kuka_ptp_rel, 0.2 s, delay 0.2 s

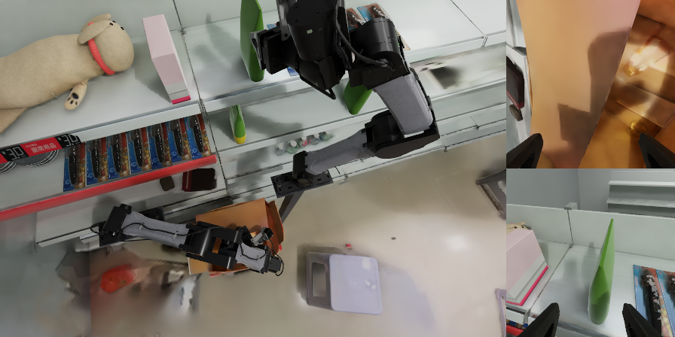R joints 69 54 100 -72 52 21, 179 -198 483, 93 24 -28, 25 -97 0, 61. L joints -120 170 107 -50 -26 -51, -107 -42 -225, 56 10 -82, -79 -23 -57, 92. Camera -233 -52 816, 37 -10 -92, -27 -96 0

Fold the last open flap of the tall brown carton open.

R: GRIP(59.9)
L: PTP_REL {A1 0.86, A2 2.09, A3 -1.04, A4 2.97, A5 -2.66, A6 2.33}
L: GRIP(92.0)
